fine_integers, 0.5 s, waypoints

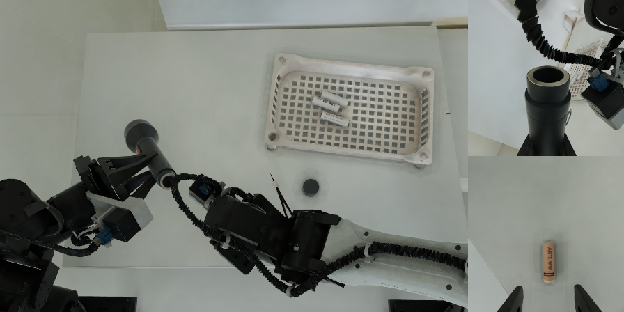R 148 49 57, 29 43 -85, 79 -61 -3, 47. L 203 146 205, 55 -83 -11, -62 -32 -71, 21. Camera 1 4 853, 31 5 -95, 1 -100 -5
14766,4928,5701,-25048,-12242,-6846,4743,20252,14550,20534,14126,-17498,20116,2109

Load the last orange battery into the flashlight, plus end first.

15292,5655,1881,-25076,-12405,-6802,4764,20252,14550,20534,14138,-17478,20107,0
